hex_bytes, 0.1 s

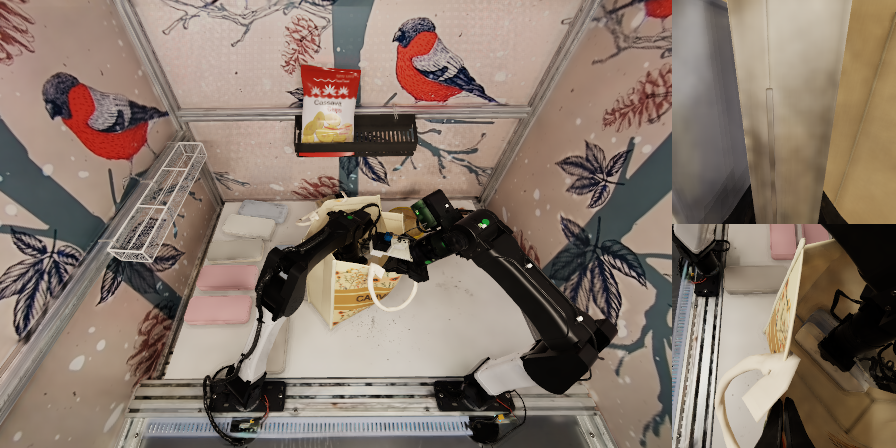R 117 586 343, -64 77 4, 3 -2 100, 4. L 45 813 465, 11 99 -7, 66 -13 -74, 31. Camera 887, -1 77 64, 100 1 0

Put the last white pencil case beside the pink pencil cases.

800800800800800800FFF800800800800800800C92
